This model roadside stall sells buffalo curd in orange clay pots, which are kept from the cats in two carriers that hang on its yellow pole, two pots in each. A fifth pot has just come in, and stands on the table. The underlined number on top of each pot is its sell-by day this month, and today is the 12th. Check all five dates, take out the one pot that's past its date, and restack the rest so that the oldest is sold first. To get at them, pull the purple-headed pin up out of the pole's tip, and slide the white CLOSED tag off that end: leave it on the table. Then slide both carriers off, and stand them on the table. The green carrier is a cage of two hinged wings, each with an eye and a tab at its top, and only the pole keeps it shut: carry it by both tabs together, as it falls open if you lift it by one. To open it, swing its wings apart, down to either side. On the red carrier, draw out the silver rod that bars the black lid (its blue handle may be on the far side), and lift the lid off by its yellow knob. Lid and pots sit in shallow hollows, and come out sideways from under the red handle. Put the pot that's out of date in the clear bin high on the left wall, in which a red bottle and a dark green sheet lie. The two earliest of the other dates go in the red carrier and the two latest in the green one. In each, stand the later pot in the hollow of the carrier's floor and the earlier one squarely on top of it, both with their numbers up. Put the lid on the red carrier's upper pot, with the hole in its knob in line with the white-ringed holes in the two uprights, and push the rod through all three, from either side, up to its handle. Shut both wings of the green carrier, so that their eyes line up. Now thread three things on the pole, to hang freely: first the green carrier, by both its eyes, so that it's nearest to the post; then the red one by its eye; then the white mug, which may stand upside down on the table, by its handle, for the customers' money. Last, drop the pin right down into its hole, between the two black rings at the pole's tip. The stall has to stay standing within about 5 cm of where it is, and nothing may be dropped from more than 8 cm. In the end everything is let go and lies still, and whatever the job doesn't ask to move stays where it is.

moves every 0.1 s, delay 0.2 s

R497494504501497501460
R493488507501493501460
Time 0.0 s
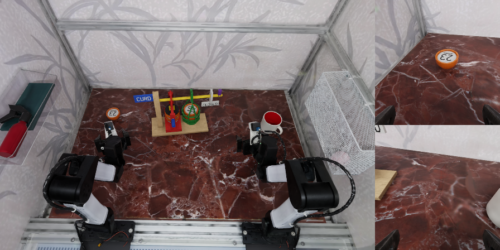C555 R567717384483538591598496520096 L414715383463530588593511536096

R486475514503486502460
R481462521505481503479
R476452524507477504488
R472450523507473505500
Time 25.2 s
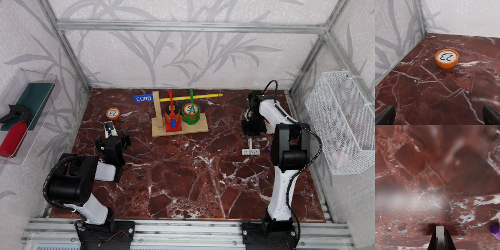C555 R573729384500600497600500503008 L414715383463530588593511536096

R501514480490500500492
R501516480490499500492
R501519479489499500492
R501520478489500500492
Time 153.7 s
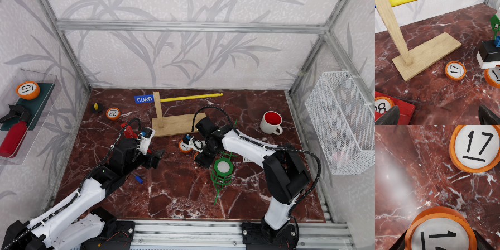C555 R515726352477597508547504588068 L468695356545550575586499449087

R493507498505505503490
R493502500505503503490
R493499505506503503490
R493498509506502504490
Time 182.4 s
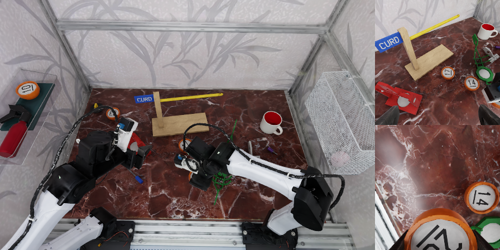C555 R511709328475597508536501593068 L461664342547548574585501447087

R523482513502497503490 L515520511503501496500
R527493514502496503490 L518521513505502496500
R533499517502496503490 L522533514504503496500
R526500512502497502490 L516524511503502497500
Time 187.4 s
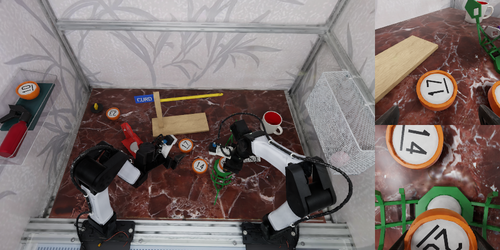C555 R540727350471596507530502595068 L490723369570533563566500425087

R499512506
R500508506
R500507506
R500507506
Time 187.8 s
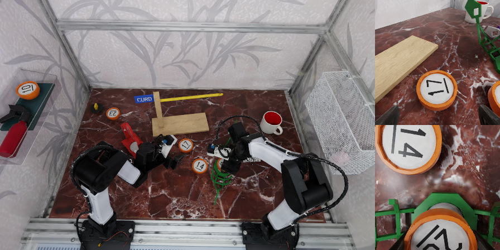C555 R539731350471595507531502595068 L490723369570533563566500425087

R500509505
R501510504
R501507504
R501504504
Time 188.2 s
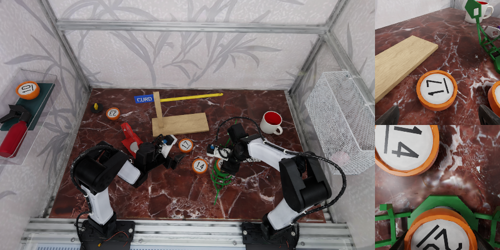C555 R539733351471595508531502595068 L490723369570533563566500425087

R501503503
R501502503
R501502503
R501502503
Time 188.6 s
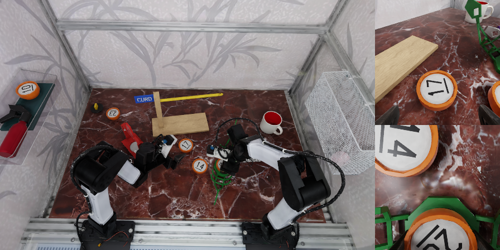C555 R539733351471595509531501595068 L490723369570533563566500425087

R501501502
R501501502
R501501502
R501501502
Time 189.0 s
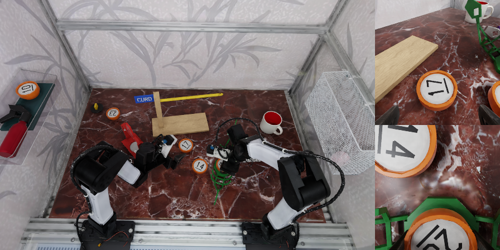C555 R539734351471595509532501595068 L490723369570533563566500425087

R501501502
R501501501
R501501501
R501501501
R501501502
R501501501
R501501501501500499516 L505504505
R501501501501500499516 L510508510
R501501501500500499512 L517513517
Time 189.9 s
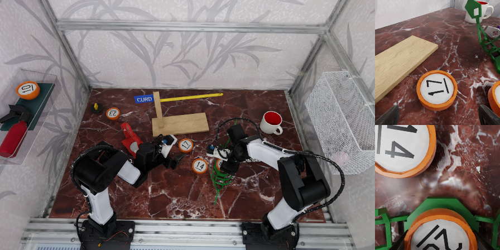C555 R539734352471595509532501595071 L490724369570533563566500425087

L522513520
R500499497 L520511517
R500498498 L518508511
R500489498 L513508506
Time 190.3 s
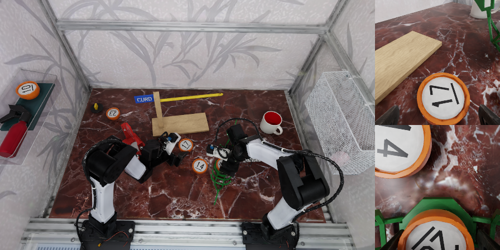C555 R540734352472596510533499595082 L495730376569536563567500426087

R500480498 L510509503
R499469500 L508505501
R498460502 L506499500
R498459502503499502500 L506494499502501498500
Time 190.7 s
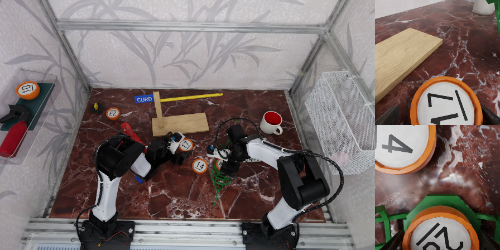C555 R540733351473596507533502594082 L497735378569536563567500426087

R499466500 L506493499502501498500
R500473498 L506494498502501498500
R500477497 L506494498
R500477499 L505495498
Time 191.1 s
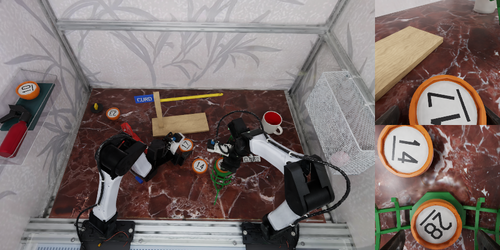C555 R540724352473596509533501594082 L497735378569535563567500426087

R499477500 L503497499
R499477501502499502500
R499478501502499502500
R498478502503499502500
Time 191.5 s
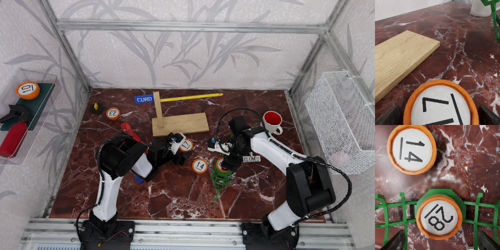C555 R540721351473596507533502594082 L499733378570533563566501425087

R499479502503500502500
R499482502503500502500
R498485502503499502500
R498487502503499502500
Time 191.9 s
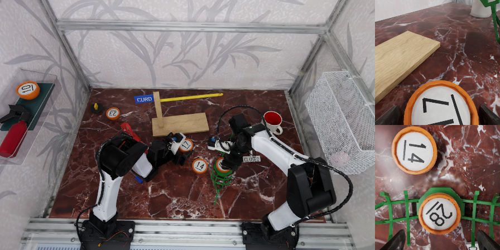C555 R540718351473596507533503594082 L499733378570533563567500425087

R498487503503499502500
R498487503504500502500
R498488503504500502500
R499492501
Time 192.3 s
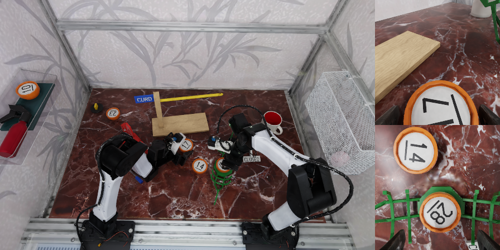C555 R540717351473596507533502594082 L499733378570533563567500425087

R499497501
hold
hold
hold
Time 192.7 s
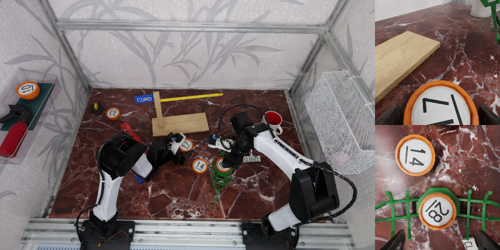C555 R540715352472596510533500594082 L499733378570533563567500425087

L499501500500500500470
L499501500500500500470
L499501500500500500484
L499501500500500500491
L499501500500500500491
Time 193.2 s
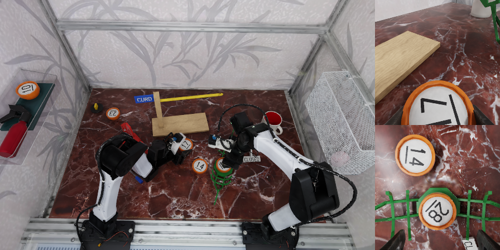C555 R540715352472596510533500594082 L499733378570533563567500425068

L499501500500500500491
L499490499
L500479499
L494464487500497500490
L489450476500495499490
L478442468501495499490
L470442467501496499490
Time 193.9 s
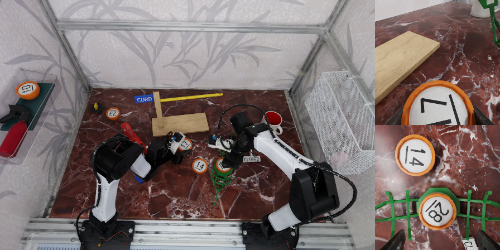C555 R540715352472596510533500594082 L497727374569535564568500427068

L460448469500498500490
L455454470
L454458470496501503490
L457462465495503504490
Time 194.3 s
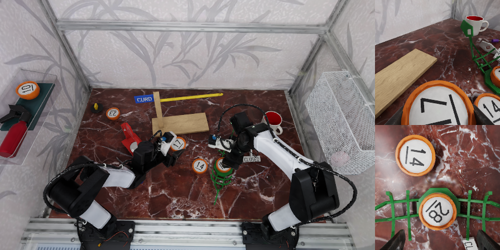C555 R540715352472596510533500595082 L486705365568528568570501429068

L459467461494505505490
L460469460492506505490
L462479465492507505490
L464488469493507504490
